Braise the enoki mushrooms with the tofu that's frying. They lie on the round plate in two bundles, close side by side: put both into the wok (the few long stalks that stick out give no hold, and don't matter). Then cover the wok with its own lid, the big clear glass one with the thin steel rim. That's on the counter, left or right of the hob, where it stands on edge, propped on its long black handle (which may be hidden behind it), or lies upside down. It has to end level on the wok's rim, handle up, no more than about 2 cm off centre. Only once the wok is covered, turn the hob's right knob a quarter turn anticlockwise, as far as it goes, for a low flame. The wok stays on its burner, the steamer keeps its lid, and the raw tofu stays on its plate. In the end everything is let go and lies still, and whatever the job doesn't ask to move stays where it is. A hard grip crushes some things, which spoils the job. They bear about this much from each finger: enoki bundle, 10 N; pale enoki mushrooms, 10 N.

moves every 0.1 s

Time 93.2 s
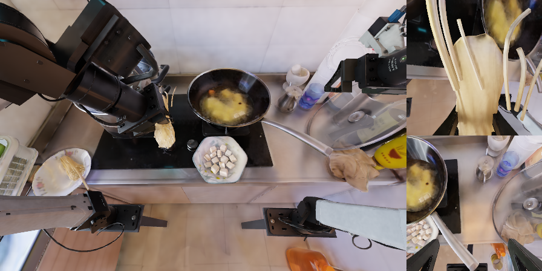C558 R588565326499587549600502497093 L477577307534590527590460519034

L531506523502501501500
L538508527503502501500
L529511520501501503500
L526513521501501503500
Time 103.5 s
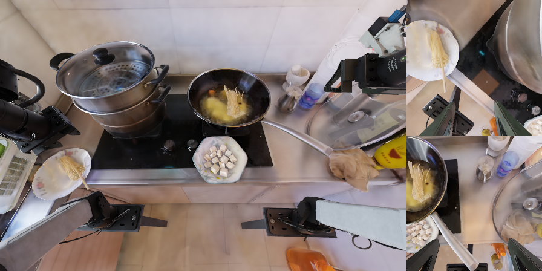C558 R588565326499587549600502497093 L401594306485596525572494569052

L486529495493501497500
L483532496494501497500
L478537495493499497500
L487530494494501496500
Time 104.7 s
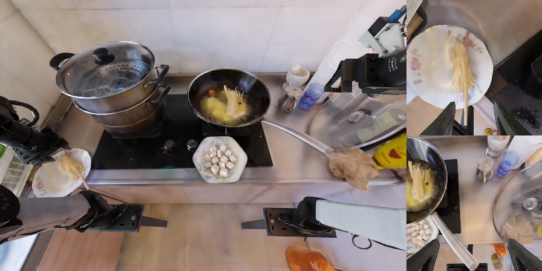C558 R588565326499587549600502497093 L376619305485598509565503576052

L494527492496501495500
L495523493497501496500
L496524493497500496500
L500522493497500496500
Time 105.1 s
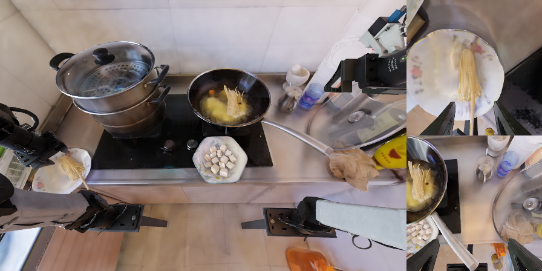C558 R588565326499587549600502497093 L371624305486599507565505576052

L502519493498500496500
L502517494498500496500
L503516494498500496500
L504515494498500496500
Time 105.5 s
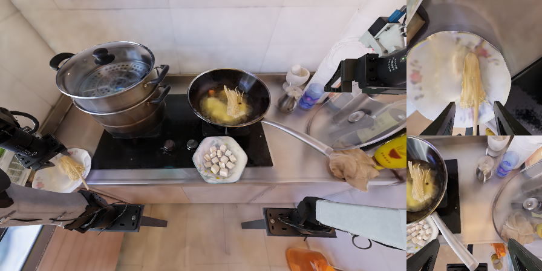C558 R588565326499587549600502497093 L368627305486599505565505576052

L504514494499500496500
L504515494499500496500
L506513495499500496500
L509511495499501496500
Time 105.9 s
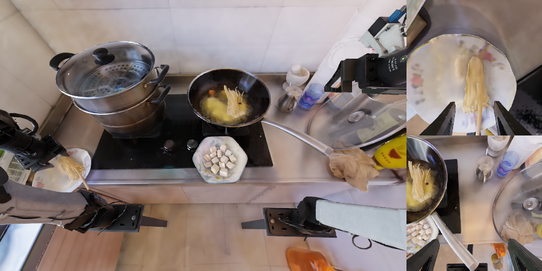C558 R588565326499587549600502497093 L366629304486599505564505576052

L510509495499501496500
L510509495499500497500
L510509495499500497500
L510509495499500496500
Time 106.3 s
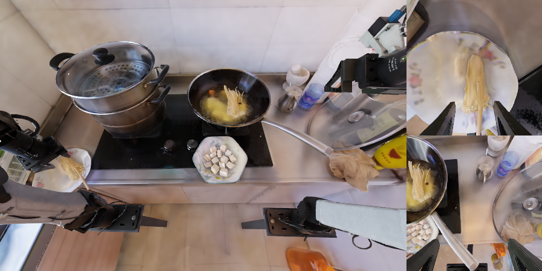C558 R588565326499587549600502497093 L367630303487599504565505576052

L508506497500500497500
L505503499
L504501500
L502499501
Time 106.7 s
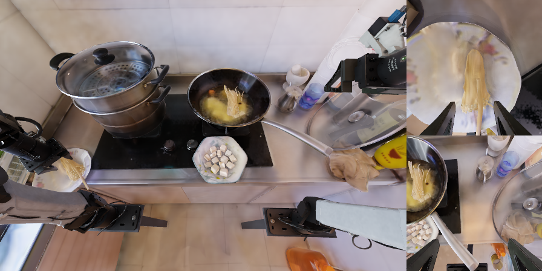C558 R588565326499587549600502497093 L369631303489599503565505576052

hold
hold
hold
hold
L502501497500501500500
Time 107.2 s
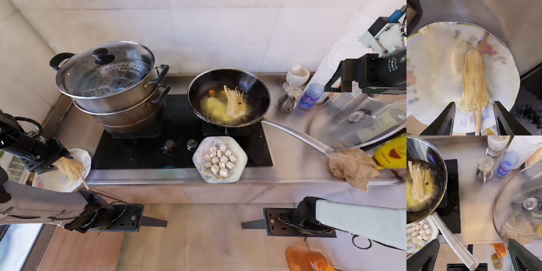C558 R588565326499587549600502497093 L369632303490599503565504576052

L505504494500503500500
L503506495
L499506498
L497510501
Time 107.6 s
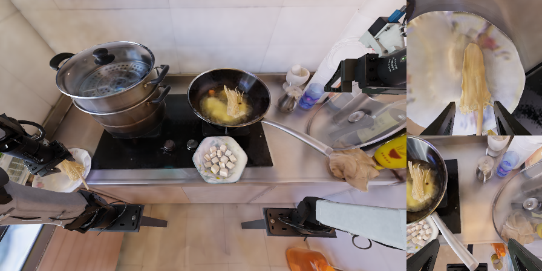C558 R588565326499587549600502497093 L370634302490599504566504575052

L497514501
L498515500
L499515499
L500515499
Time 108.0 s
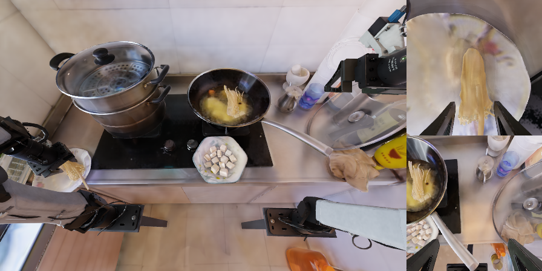C558 R588565326499587549600502497093 L369637302488599505566504575052

L500514499
L500514499
L500513499
L500512499
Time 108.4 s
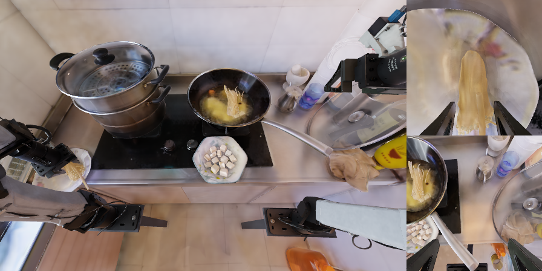C558 R588565326499587549600502497093 L369640303488599505566504575052

L500509498
L500506498
L500505499
L500505499
L500505499
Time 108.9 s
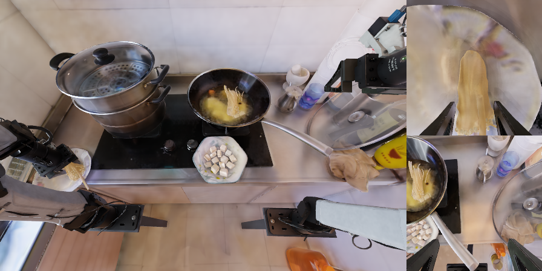C558 R588565326499587549600502497093 L369641302489599505567504575052

L500505499
L500503499
L500502499
hold
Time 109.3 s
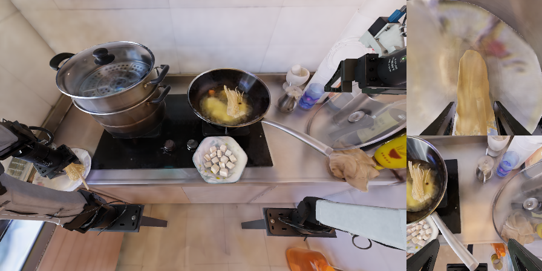C558 R588565326499587549600502497093 L369642302490599504567504574052

hold
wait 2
L500500500500499500495
L500500500500499500495
L500500500500499500495
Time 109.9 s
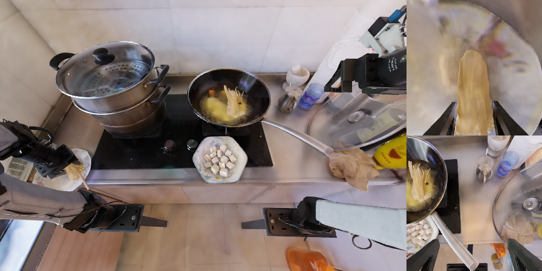C558 R588565326499587549600502497093 L369642302490599504567504574047

L500500500500499500495
L500500500500500500495
L500500500500500501495
L500500500500500501495
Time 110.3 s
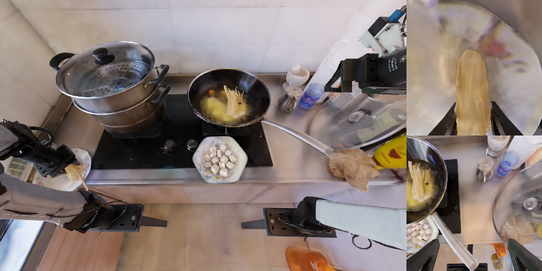C558 R588565326499587549600502497093 L369642302490599504567504574040

L500500499500500500495
L500499500500500500495
L499499500500500500495
L499499500500500500495
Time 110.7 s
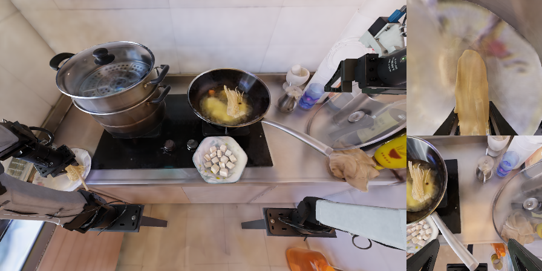C558 R588565326499587549600502497093 L369642302490599504567504574033

hold
hold
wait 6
L499493501
L499487501
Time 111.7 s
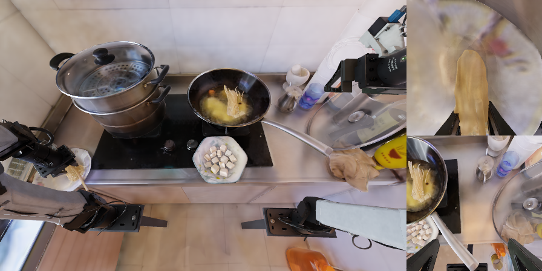C558 R588565326499587549600502497093 L369642302490599504567504574032

L497476502
L494465505502500503500
L491456508504500505500
L489452510505500507500
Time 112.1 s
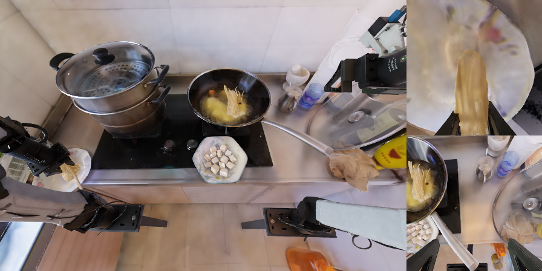C558 R588565326499587549600502497093 L371634300495600500567504574032

L490465509505500507500
L491479508504500506500
L494488506503500504500
L495490505503500503500
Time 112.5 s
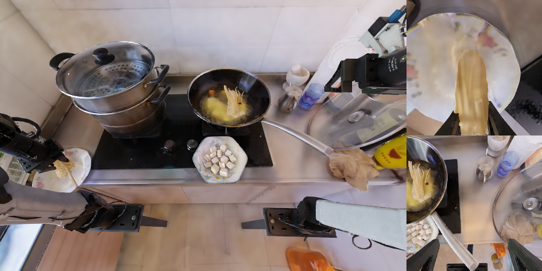C558 R588565326499587549600502497093 L370630301493600502567504574032

L495490505503500504500
L495490505503500504500
L495491505502500503500
L496493504502500503500
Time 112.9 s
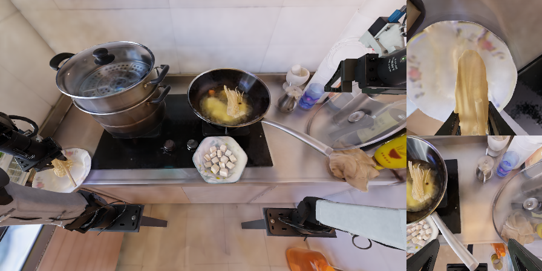C558 R588565326499587549600502497093 L369628302490599503567504574032

L499496502
hold
hold
L501502500
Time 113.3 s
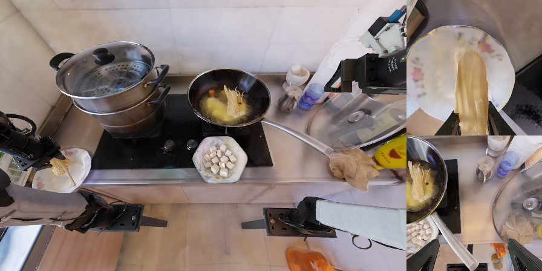C558 R588565326499587549600502497093 L369627302489599505566504575032

L501502500
L501502499
L501502499
L501502499
L501502499
L501502499
L501502499
L501502499
L501502499
L501502499
L501502499
L502502499
L501502499
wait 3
L521488499500502499500
L541476498501503498500
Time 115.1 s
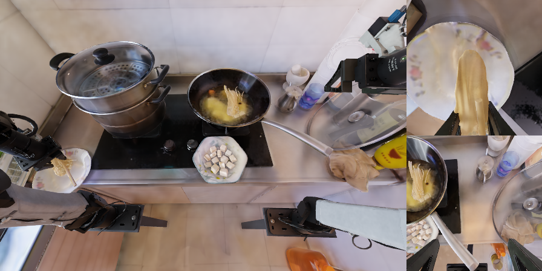C558 R588565326499587549600502497093 L372626302491600503568504574032

L548470499503504499500
L541471501505502500500
L538477500503501499500
L528486499
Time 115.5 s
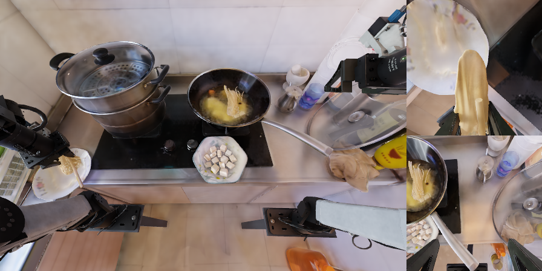C558 R588565326499587549600502497093 L386617301491599506572502570032

L527484499503500498500
L530481498503501497500
L537477498504502497500
L526480502505501498500
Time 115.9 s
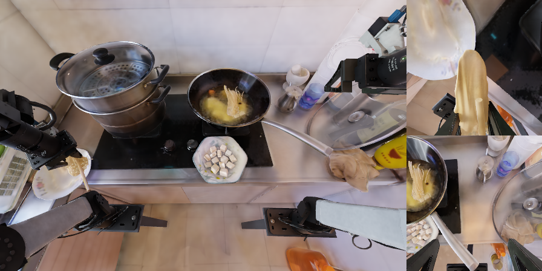C558 R588565326499587549600502497093 L397613298494600506574501567032

L525478503506501498500
L529474502506502498500
L535469501507503498500
L525474503508500498500
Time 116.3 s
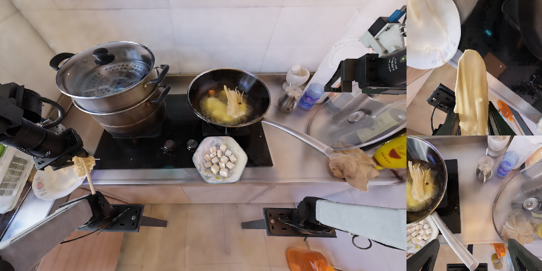C558 R588565326499587549600502497093 L407607297496599509578498563032

L533470501508501496500
L545465496508504494500
L555458495510507492500
L557455495512506489500
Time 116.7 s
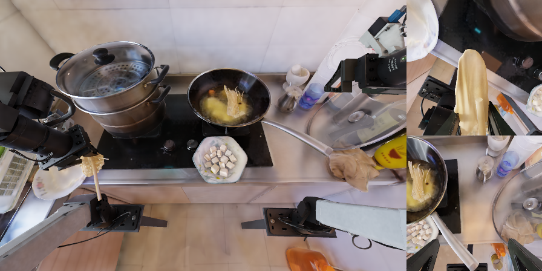C558 R588565326499587549600502497093 L421598295501599517585490552032

L552461498509504488500
L546467500506502489500
L541471500504502490500
L528479501502499493500
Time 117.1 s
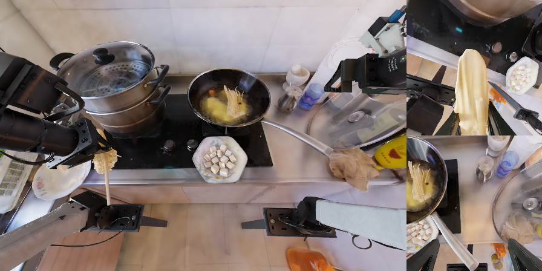C558 R588565326499587549600502497093 L437588294514596524588477541032

L528482504501500493500
L533481508502502494500
L540478511504504493500
L530483509503502495500
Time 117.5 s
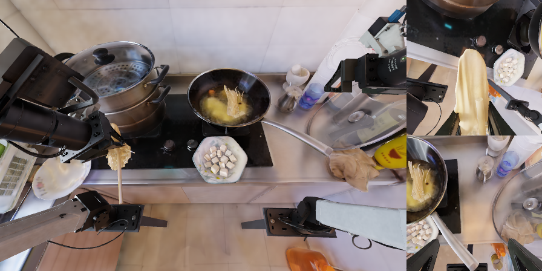C558 R588565326499587549600502497093 L448584295522595524589471534032

L528485511503501496500
L532484513504502497500
L540482516505504496500
L529486513503502497500
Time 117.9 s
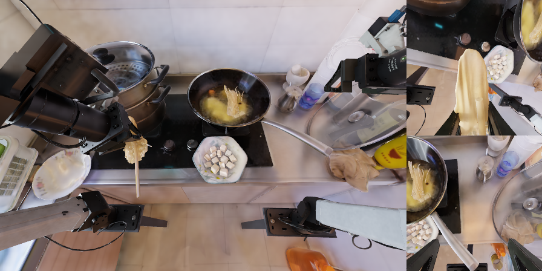C558 R588565326499587549600502497093 L459582298526593524590467529032

L528488514503501498500
L532487516505502497500
L540486520506503496500
L528490515504502498500
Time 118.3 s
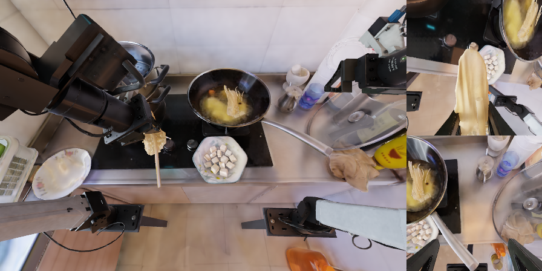C558 R588565326499587549600502497093 L470580303529592525590465525032

L528492516504502499500
L532491520505502498500
L539491525506503497500
L528494518504502499500
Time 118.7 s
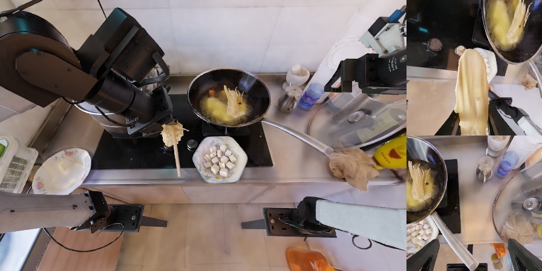C558 R588565326499587549600502497093 L480580309532591527590462522032

L526495520504502499500
L529494525505502498500
L535495530506503498500
L525498522505503499500
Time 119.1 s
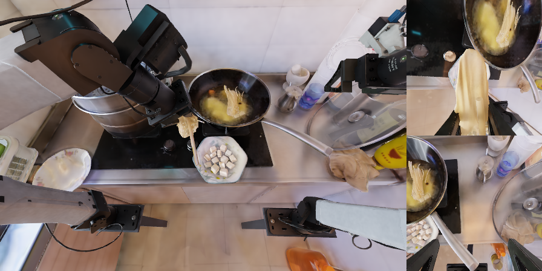C558 R588565326499587549600502497093 L489581316534590529590460519032

L523500525505503500500
L523500529506502499500
L528503536506502499500
L519503528504502500500
